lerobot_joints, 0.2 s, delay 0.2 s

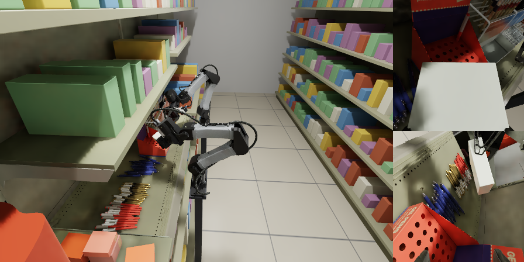R joints 33 73 34 12 -49 -86, 214 -24 185, 10 95 -30, 44 23 87, 55. L joints -8 37 30 -32 40 3, 201 173 189, 51 -72 -47, -64 -68 36, 70. Camera -51 1125 804, 7 -86 -51, -100 -8 0
{"right_j1.pos": 32.7, "right_j2.pos": 72.6, "right_j3.pos": 33.7, "right_j4.pos": 12.1, "right_j5.pos": -48.5, "right_j6.pos": -85.9, "right_grip.pos": 59, "left_j1.pos": -7.7, "left_j2.pos": 36.6, "left_j3.pos": 30.3, "left_j4.pos": -31.7, "left_j5.pos": 40.4, "left_j6.pos": 3.0, "left_grip.pos": 75}

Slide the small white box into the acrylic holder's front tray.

{"right_j1.pos": 35.8, "right_j2.pos": 78.1, "right_j3.pos": 40.5, "right_j4.pos": 9.5, "right_j5.pos": -49.4, "right_j6.pos": -92.9, "right_grip.pos": 58, "left_j1.pos": -19.3, "left_j2.pos": 40.8, "left_j3.pos": 28.4, "left_j4.pos": -21.3, "left_j5.pos": 33.0, "left_j6.pos": -6.2, "left_grip.pos": 69}
